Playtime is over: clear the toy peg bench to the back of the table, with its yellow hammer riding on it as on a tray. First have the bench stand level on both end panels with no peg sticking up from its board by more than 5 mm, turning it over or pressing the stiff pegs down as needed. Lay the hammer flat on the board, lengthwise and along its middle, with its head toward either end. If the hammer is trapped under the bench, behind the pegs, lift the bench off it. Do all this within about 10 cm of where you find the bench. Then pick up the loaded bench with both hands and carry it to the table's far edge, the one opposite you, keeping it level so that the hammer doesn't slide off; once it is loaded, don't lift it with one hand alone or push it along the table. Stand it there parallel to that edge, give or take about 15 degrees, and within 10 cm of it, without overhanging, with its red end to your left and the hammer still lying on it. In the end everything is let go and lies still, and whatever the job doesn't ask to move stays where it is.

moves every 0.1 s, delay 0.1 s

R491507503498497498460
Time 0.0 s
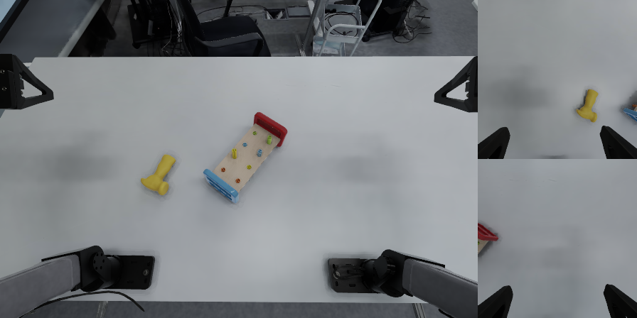C566 R591561305502588547600497501092 L414563307498587549600500503092

R482513507497494497460
R472520509495490496460
R469523510494490496460
R469523511494490496460
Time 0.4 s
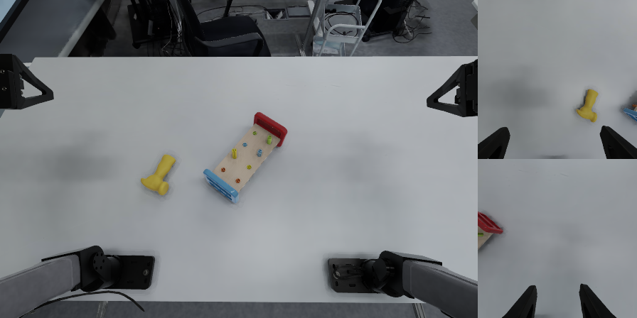C566 R584565307499590543599495512034 L414563307498587549600500503092

R468524511494489496475
R469524511494489496493
R468524511494489495500
R468524511494489495500
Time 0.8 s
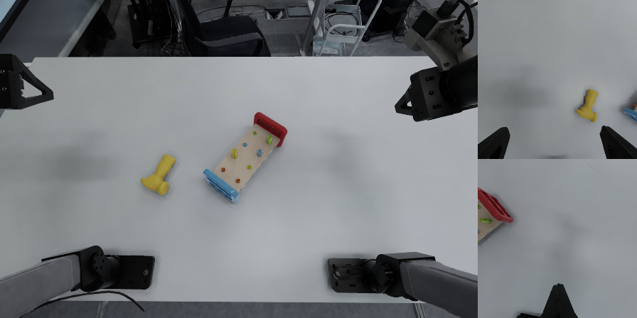C566 R573572309496593536596494526000 L414563307498587549600500503092

R468524510493489495500
R469524509493489496500
R468525508493489496500
R467524508493488496500
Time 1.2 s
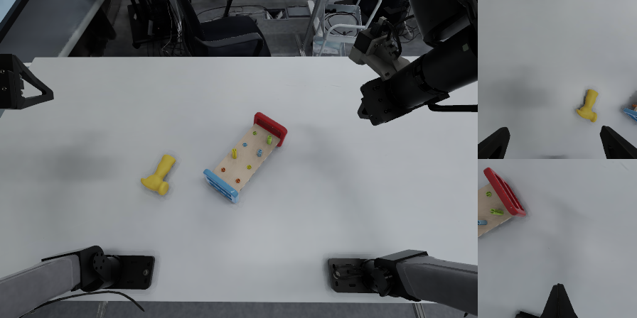C566 R560581313495596526590493543000 L414563307498587549600500503092

R467523507493487495500
R467523508493487495500
R467520509494486495500
R467516510496486496500
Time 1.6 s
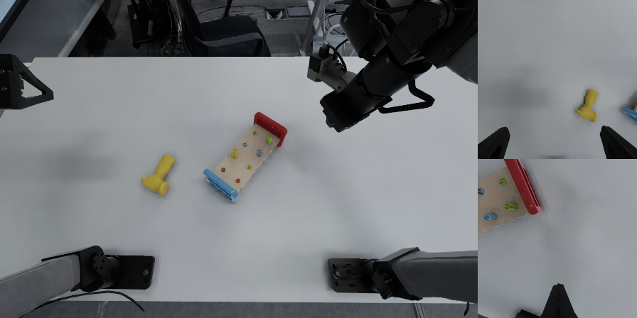C566 R548591314496599515583495555000 L414563307498587549600500503092

R467516510495485496500
R466517510494485496500
R467517509494485496500
R468518508494486496500
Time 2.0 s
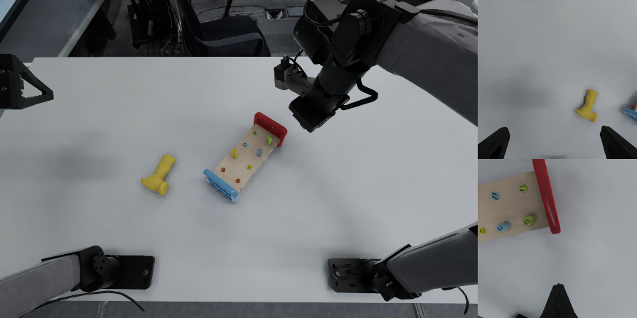C566 R536598318497600508574496567000 L414563307498587549600500503092

R470516507495487497500
R474513506495489497500
R479510503495491497500
R485507500495493498500
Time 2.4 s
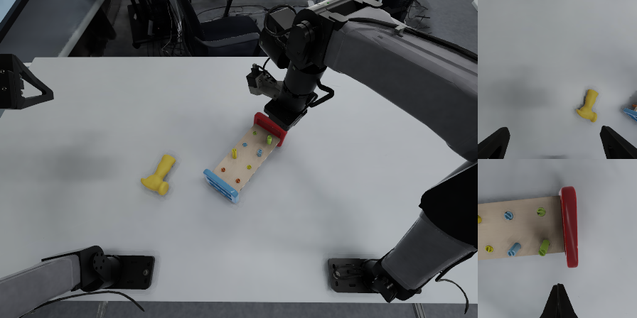C566 R526605323499600505565497576000 L414563307498587549600500503092

R492508495495494497500
R496509493494495497500
R498509492494496497500
R498510493495496497500
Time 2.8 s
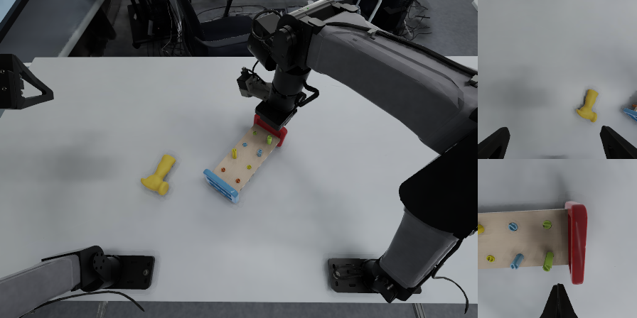C566 R522608324500600504562497578000 L414563307498587549600500503092

R498508493495496497500
R497509494496496498500
R497510494496497498500
R497509495496497498500
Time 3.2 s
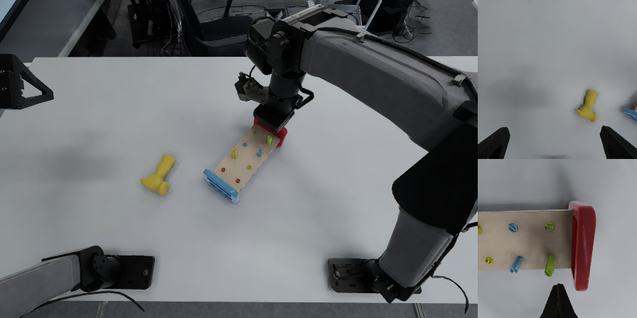C566 R522610324501600502561498579000 L414563307498587549600500503092

R498507495496498498500
R499506495496498498500
R499504495497498498500
R499502496497498499500
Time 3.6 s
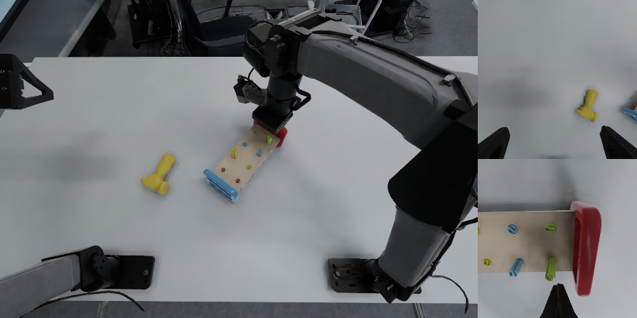C566 R521611323501600501560498580000 L414563307498587549600500503092

R499502496497498499500
R499501496498498499500
R500500496
R501498496
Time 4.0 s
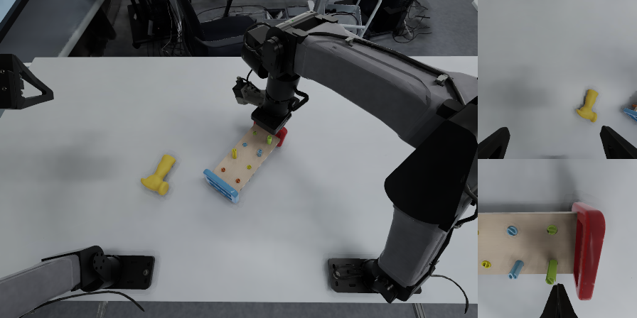C566 R521612323502600500559499581000 L414563307498587549600500503092

R501498496
R502498498
R501499498
hold
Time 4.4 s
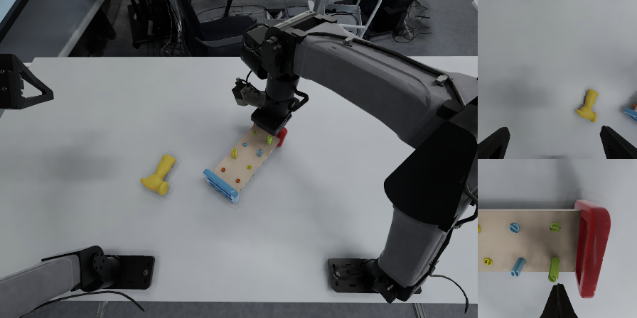C566 R521612323503600499558499581000 L414563307498587549600500503092

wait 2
R499502500
R498506501501501501500
R499510499
R500513497
R499514498
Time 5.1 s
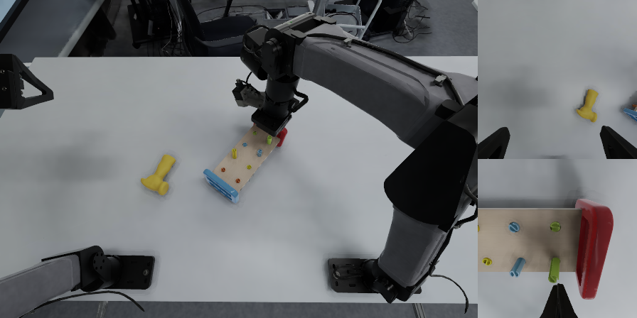C566 R521613322503600499558499581000 L414563307498587549600500503092

R497509502503500502500
R495507505504500503500
R495511505504500503500
R495516504503501503500
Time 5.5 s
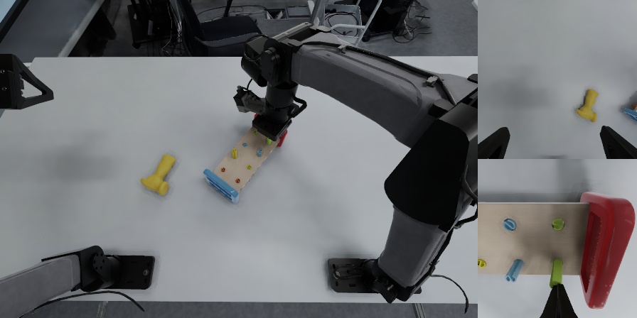C566 R522616321504600497558500581000 L414563307498587549600500503092

R495521504503500502500
R496523503502500502500
R496523503
R496522502
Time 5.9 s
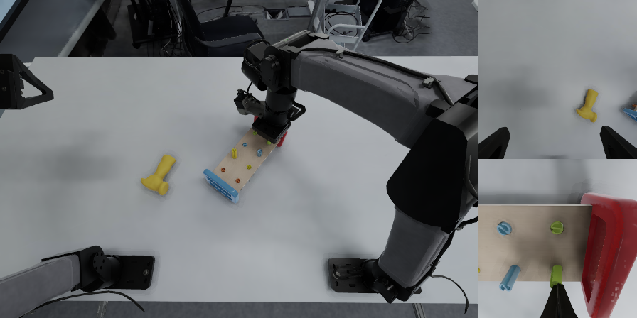C566 R522619321504600498558499581000 L414563307498587549600500503092

R496518502
R496518501
R497518501
R497520500500500502500
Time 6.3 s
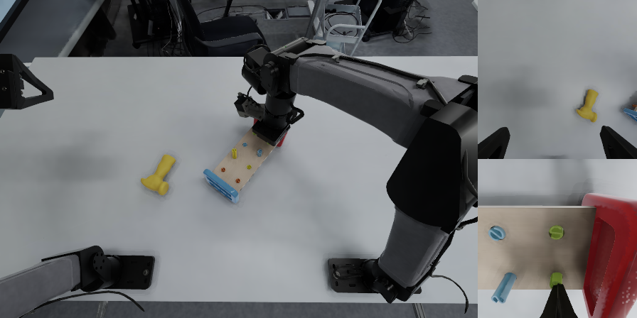C566 R522622321504600498558499581000 L414563307498587549600500503092

R497519500
R497517500
R497516500
R497515500
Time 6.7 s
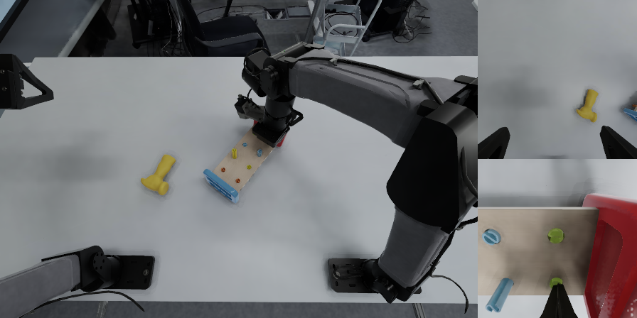C566 R522623321504600499558499581000 L414563307498587549600500503092

R497515500
R497515500
R497515500
R497513500
R497513500
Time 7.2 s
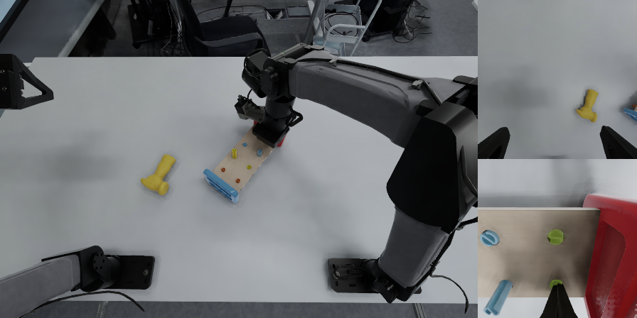C566 R522624321504600499558499581000 L414563307498587549600500503092

R497513500
R497513500
R497513500
R497513500
R497513500
R497513500
R497513500
R497513500
R500501494497501500500
R504490489495501498500
R498474494498502500500
R493459498500503502500
R486462495502503502500
R485474486501502501500
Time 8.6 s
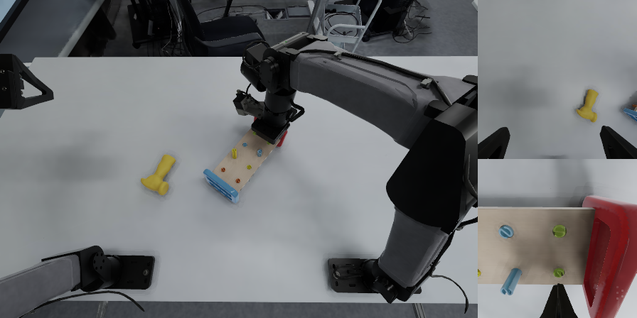C566 R521618321503600499558499581000 L414563307498587549600500503092

R489486478
R491488481
R496489485501503500500
R498491488501504501500
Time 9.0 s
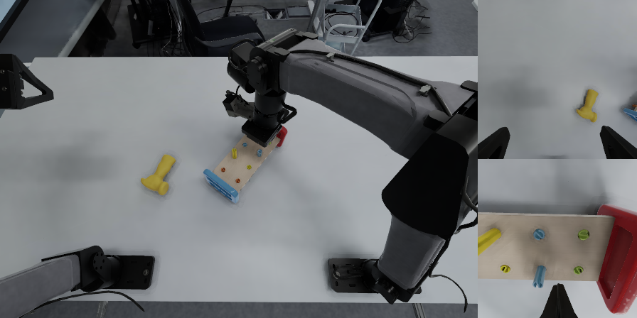C566 R515616317503600498557500582000 L414563307498587549600500503092

R499492489501503501500
R498490491502503501500
R496489492503503502500
R496489492503503502500
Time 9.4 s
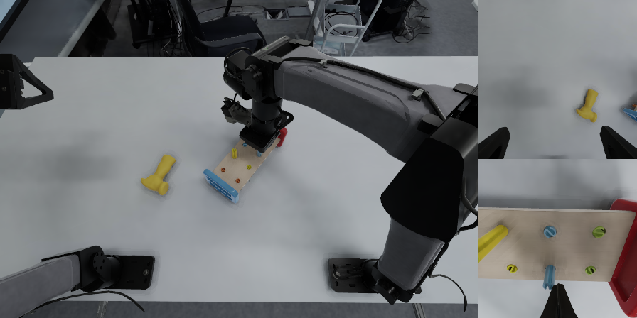C566 R515617314505600496557501582000 L414563307498587549600500503092

R497488495504503502500
R498487498504503503500
R498486501505503503500
R499486502505503503500
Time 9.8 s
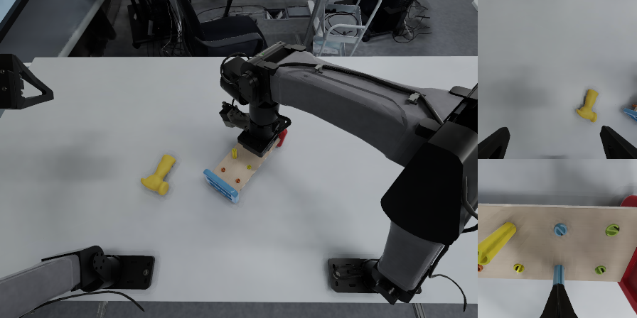C566 R514618311506600495557501582000 L414563307498587549600500503092

R499486502505503503500
R499486502504502503500
R499487502504502503500
R499493502503501502500
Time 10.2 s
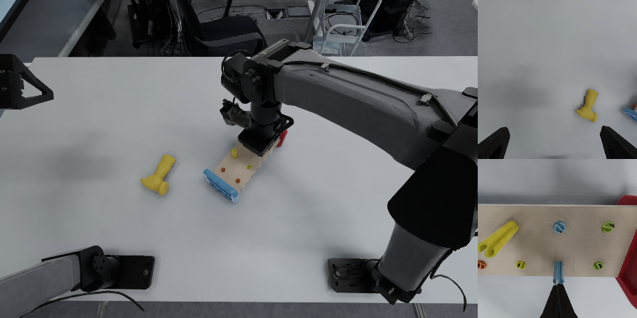C566 R514616311504600497558500581000 L414563307498587549600500503092

R499498501
hold
R501502500
R501502500
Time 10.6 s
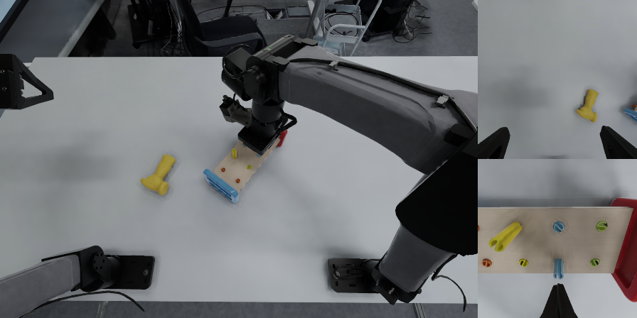C566 R514614312502600499559499581000 L414563307498587549600500503092

R501502500
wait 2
R500504502
R499508503
R499511503
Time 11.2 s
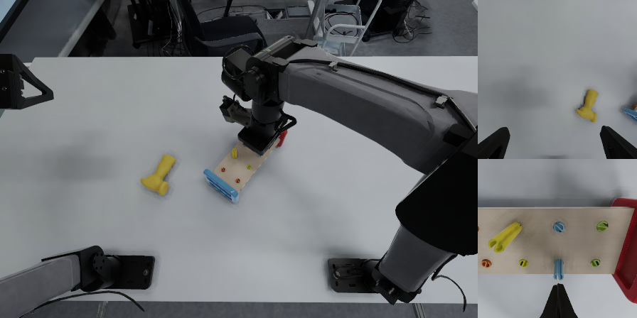C566 R514614312502600499559499581000 L414563307498587549600500503092

R500514502
R500515502
R499515503500500500500
R498516504
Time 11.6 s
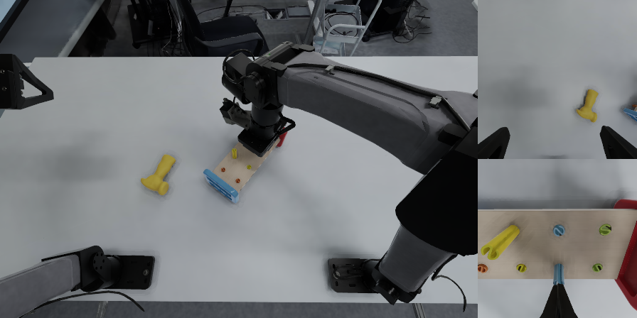C566 R513616312502600500559499581000 L413563307498587549600500503092

R498518503
R500519502
R500520501
R502522500
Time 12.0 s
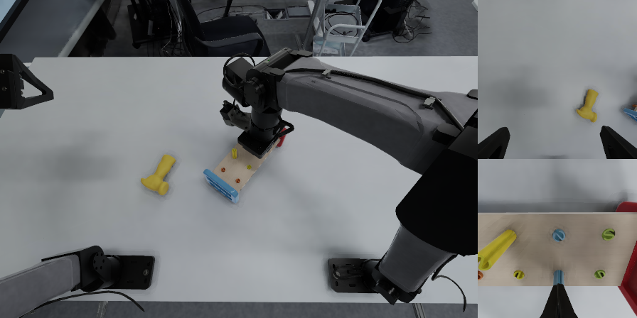C566 R513619312501600501559499581000 L413563307498587549600500503092

R502519500
R502518500
R502519499498500498500
R503520498497500498500
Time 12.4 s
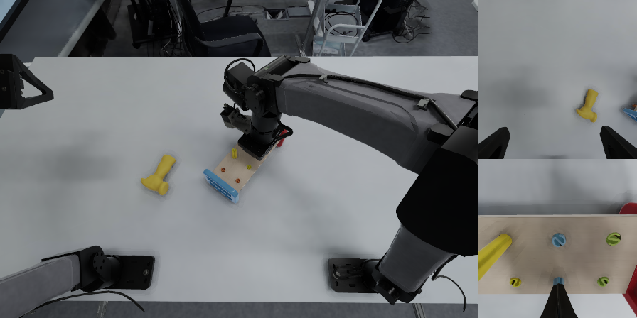C566 R513621312501600501559499581000 L413563307498587549600500503092

R503521498497500497500
R503520498497500497500
R503519498497500497500
R503518498497500497500
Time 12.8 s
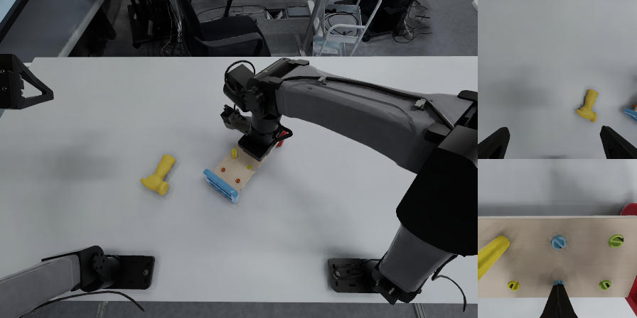C566 R513622312500600501559499581000 L413563307498587549600500503092

R503518498496500497500
R503518498496500497500
R503517498496500497500
R503517498497500497500
R504515498497500497500
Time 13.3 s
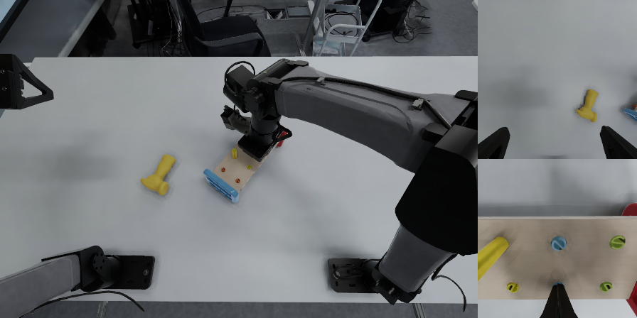C566 R513623312501600501559499581000 L413563307498587549600500503092

R503511498
R503511498497500498500
R503511498497500498500
R503511498497500498500
R503511498498500498500
R503511498498500498500
R503511498498500498500
R503511498498500498500
R503511498497500498500
R503511498497500498500
R508499492495500496500
R513487486493500494500
R509470491495501495500
R505452494496502497500
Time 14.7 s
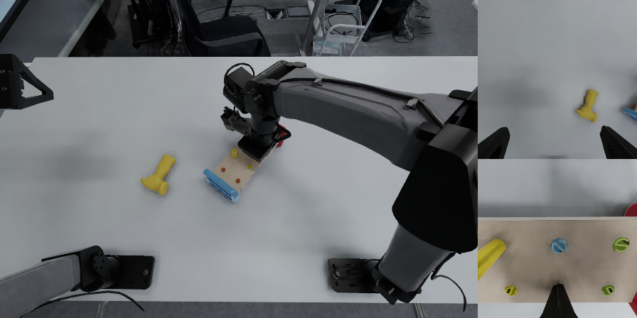C566 R514624311502600499559499581000 L413563307498587549600500503092

R489450499
R478456497500502500500
R485475491
R485487488497500497500
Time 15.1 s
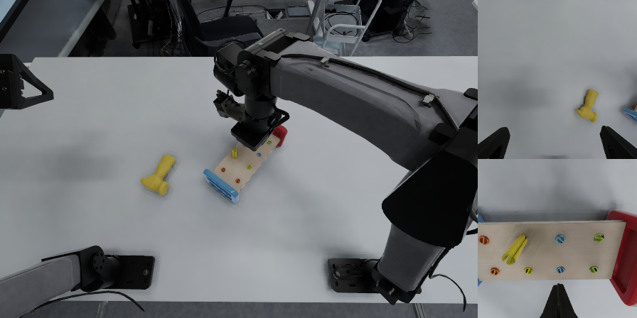C566 R508612313501600501560499580000 L413563307498587549600500503092

R487489491498501498500
R483486496
R483484496501500501500
R487485496
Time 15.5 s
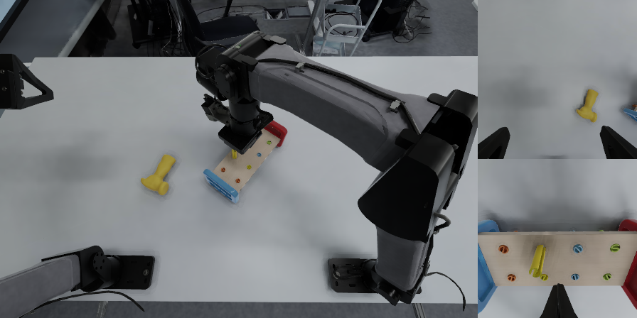C566 R503613312502600499559499581000 L413563307498587549600500503092

R491488496
R493490497
R494492497
R494492497
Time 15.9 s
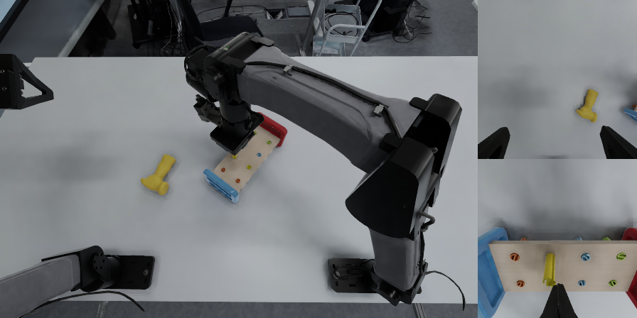C566 R499613311502600500559499581000 L413563307498587549600500503092

R493491496
R494490497
R495489497
R496489497
